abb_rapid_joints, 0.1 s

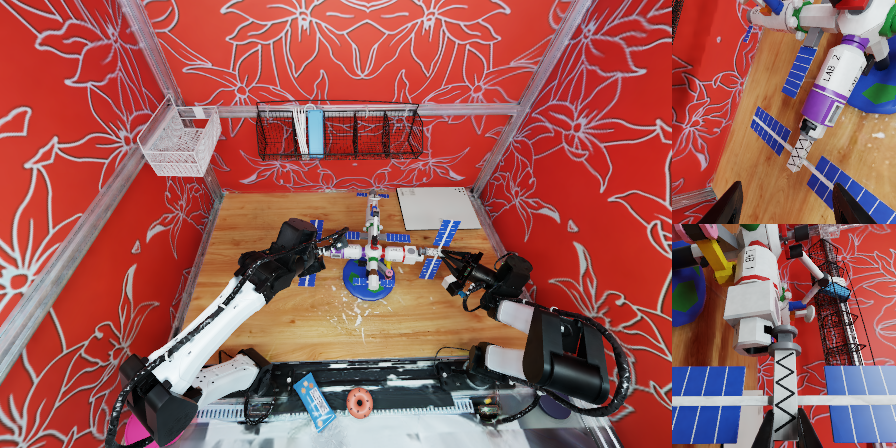R joints -20 71 15 46 -67 -91, 294 -249 177, 69 73 -6, 16 -7 99, 16. L joints -36 62 60 -39 -11 46, 278 138 254, 72 -29 -63, -70 -34 -63, 61. Camera -148 96 863, 64 -2 -77, -3 -100 1
T_ROB_R: MoveAbsJ [-19.8,71.0,14.8,45.7,-67.0,-90.9], vmax, fine, tool0;
T_ROB_R: g_MoveTo 15.7;
T_ROB_L: MoveAbsJ [-35.6,61.9,60.4,-39.1,-11.2,45.6], vmax, fine, tool0;
T_ROB_L: g_MoveTo 61.5;

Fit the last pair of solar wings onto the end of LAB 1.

T_ROB_R: MoveAbsJ [-19.7,73.5,13.6,54.9,-66.8,-91.6], vmax, fine, tool0;
T_ROB_R: g_MoveTo 0.0;
T_ROB_L: MoveAbsJ [-37.0,67.0,56.7,-31.1,-9.2,58.2], vmax, fine, tool0;
T_ROB_L: g_MoveTo 62.3;
